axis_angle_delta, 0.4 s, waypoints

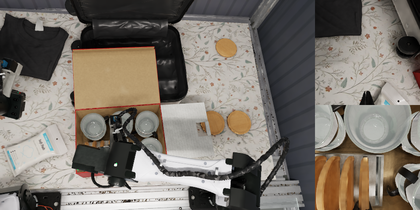R 138 26 132, 36 3 -93, 9 -100 1, 7. L 292 306 182, 54 -15 -83, -26 -97 1, 0. Camera 1 7 886, 35 -13 -93, -4 -99 12

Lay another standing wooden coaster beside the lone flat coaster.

right position: 3.1 -5.2 9.9; rotation: 0.27 -0.95 -0.17 11.0; gripper: 0.0
left rotation: 0.31 -0.95 -0.01 0.1
